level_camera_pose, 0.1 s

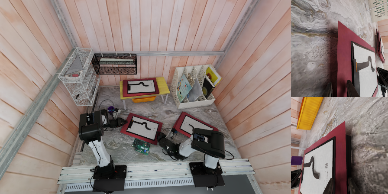R 117 874 346, -33 46 82, 58 79 -21, 21. L -145 877 439, 80 50 33, 57 -80 -19, 20. Camera 896, 1 78 63, 100 -2 0
R529719336467546582558579479021 L464719360580550533557420481020

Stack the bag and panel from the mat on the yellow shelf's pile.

R530719336467546582559578479015 L464719360580550533558421481014
